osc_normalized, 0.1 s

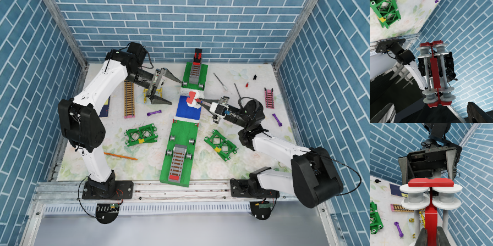R 267 -69 279, 39 92 10, 74 -38 56, 12. L 296 34 298, -23 -91 -34, 62 -41 67, 84. Camera -171 13 890, 49 -3 -87, -1 -100 2

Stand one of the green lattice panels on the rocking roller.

[0.017, -0.039, -0.005, -0.042, 0.068, -0.025, 1.00, 0.002, 0.034, -0.029, 0.025, -0.103, -0.022, -0.99]
